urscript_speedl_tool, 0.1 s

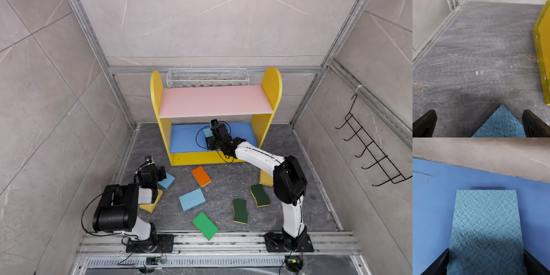R 43 719 591, -24 63 74, 95 -1 32, 71. L -299 837 468, -25 53 81, 96 6 26, 92. Camera 888, 0 77 64, 100 0 0

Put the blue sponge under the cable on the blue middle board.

speedl(in_tool([0.000, 0.000, 0.000, 0.00, 0.00, 0.00]), a=5) # right
rq_move(0) # right
speedl(in_tool([0.000, 0.000, 0.000, 0.00, 0.00, 0.00]), a=5) # left
rq_move(0) # left
